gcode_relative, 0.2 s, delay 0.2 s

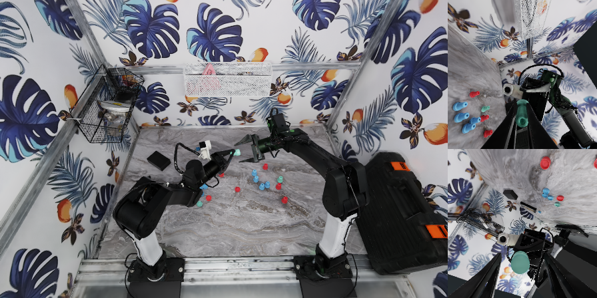R 380 -16 229, 2 90 -43, -84 -22 -50, 67. L 378 16 233, 63 -76 12, -26 -7 96, 17. Camera -130 45 881, 63 0 -77, -1 -100 -2

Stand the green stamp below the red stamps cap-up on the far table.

T1 G91 G1 X0.0 Y0.0 Z0.0 A0.0 B0.0 C0.0 S64.1
T2 G91 G1 X0.7 Y-0.1 Z-1.2 A0.0 B0.3 C0.0 S11.8
